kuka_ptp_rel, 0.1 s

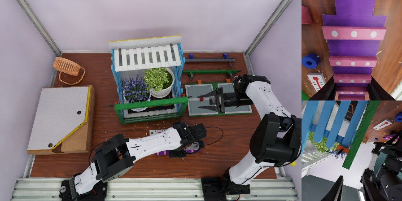R joints -11 107 79 -85 -73 41, 316 -197 194, 5 96 -28, -91 -7 -40, 37. L joints -68 128 102 -64 -1 20, 160 -97 28, 0 -1 -100, -100 -2 0, 54. Camera 9 11 875, 42 0 -91, -2 -100 -1

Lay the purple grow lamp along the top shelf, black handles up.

R: GRIP(36.5)
L: PTP_REL {A1 0.05, A2 -0.54, A3 1.44, A4 -3.40, A5 -0.09, A6 0.18}
L: GRIP(13.1)
